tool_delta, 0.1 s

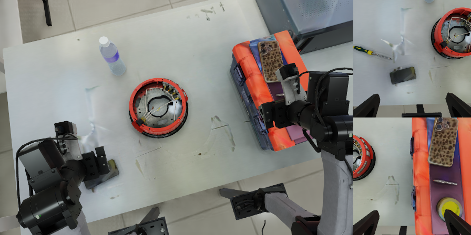R 278 638 203, -12 87 48, 96 -3 28, 92. L -244 650 60, -10 90 43, 97 0 23, 92. Camera 949, 0 97 25, 100 0 0

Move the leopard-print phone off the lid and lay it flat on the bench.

R509505505499501501500 L497498505500499504500
